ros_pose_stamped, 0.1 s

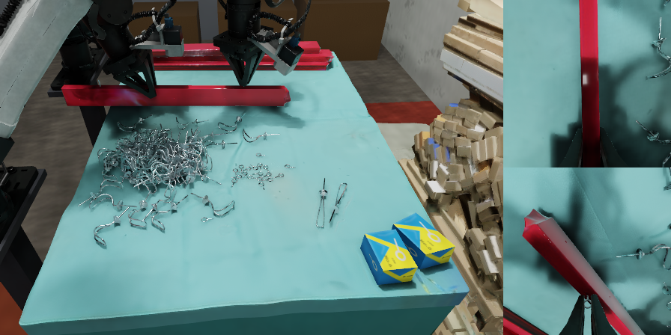R 367 59 57, 0 -1 -100, -62 -78 0, 7. L 185 71 34, 42 -3 -91, -7 -100 0, 15. Camera 331 -604 391, 6 76 -64, 100 -7 0
right_pose: {position: {x: 0.3666, y: 0.0589, z: 0.0566}, orientation: {x: 0.944, y: -0.330, z: 0.002, w: 0.003}}
right_gripper: {position: 0.0069}
left_pose: {position: {x: 0.1846, y: 0.0705, z: 0.0335}, orientation: {x: 0.976, y: -0.034, z: 0.215, w: 0.006}}
left_gripper: {position: 0.0149}

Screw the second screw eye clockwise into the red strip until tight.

right_pose: {position: {x: 0.3670, y: 0.0589, z: 0.0571}, orientation: {x: 0.943, y: -0.334, z: 0.003, w: 0.003}}
right_gripper: {position: 0.0360}
left_pose: {position: {x: 0.1844, y: 0.0704, z: 0.0335}, orientation: {x: 0.976, y: -0.035, z: 0.214, w: 0.006}}
left_gripper: {position: 0.0000}
